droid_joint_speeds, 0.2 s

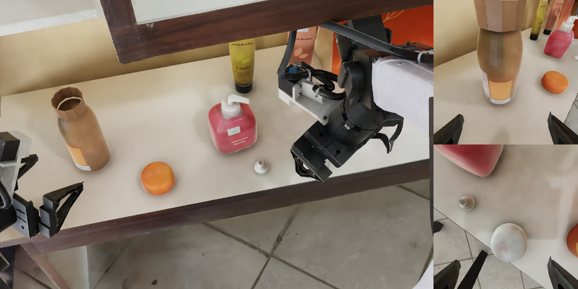R joints -7 90 53 -38 -14 -38, 314 -173 58, 28 21 -94, 56 -83 -2, 92. L joints 31 110 51 -7 68 62, 375 224 63, 61 -71 -35, -75 -66 5, 92. Camera -114 33 759, 56 -7 -82, -22 -97 -7

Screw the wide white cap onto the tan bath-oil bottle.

[-0.01, -0.02, -0.03, 0.02, -0.01, 0.02, 0.00, -0.01, -0.01, -0.02, 0.08, 0.00, -0.05, 0.00]
